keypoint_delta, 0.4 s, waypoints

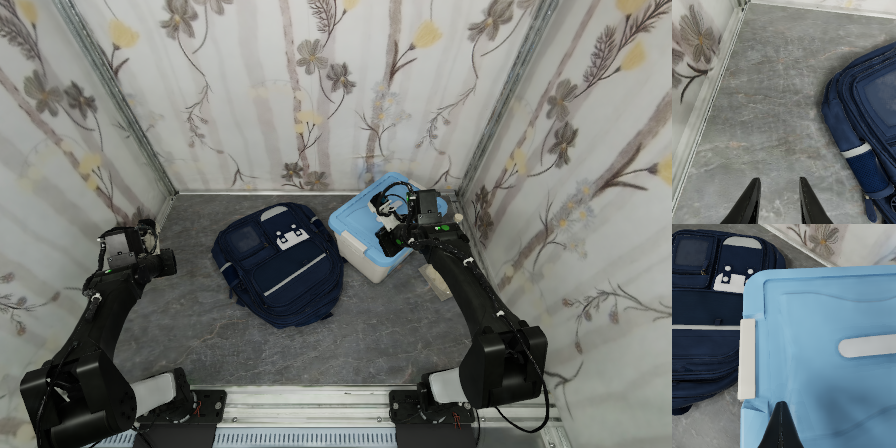R 121 651 497, -45 71 55, 76 -3 65, 0. L -465 717 461, -13 72 69, 98 -1 19, 30. Camera 880, 1 77 63, 100 -1 0

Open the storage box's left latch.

R478504510513506505512501506 L500500500500500500500500500
